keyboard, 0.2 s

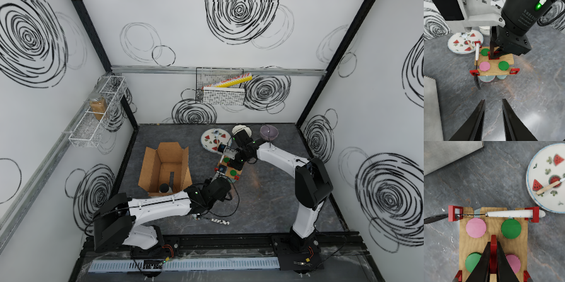R 111 778 493, -40 90 19, 40 -1 92, 9. L 54 739 369, 32 61 72, 91 3 -42, 29. Camera 884, 2 77 64, 100 -2 0

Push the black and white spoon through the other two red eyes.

R> s1 x9 L> a1
